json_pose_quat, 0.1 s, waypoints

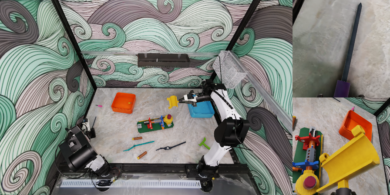R 356 -174 275, 12 88 -46, 88 12 46, 16. L 260 477 18, 66 17 -73, 25 -97 0, 38. Camera -135 54 887, 65 0 -76, 1 -100 1
{"right": {"position": [0.356, -0.174, 0.275], "rotation": [0.224, -0.470, -0.715, -0.467], "gripper": 0.016}, "left": {"position": [0.260, 0.477, 0.018], "rotation": [0.045, -0.923, -0.115, -0.365], "gripper": 0.038}}

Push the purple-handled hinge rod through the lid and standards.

{"right": {"position": [0.356, -0.174, 0.276], "rotation": [0.223, -0.469, -0.713, -0.470], "gripper": 0.000}, "left": {"position": [0.259, 0.478, 0.015], "rotation": [0.045, -0.923, -0.117, -0.363], "gripper": 0.037}}
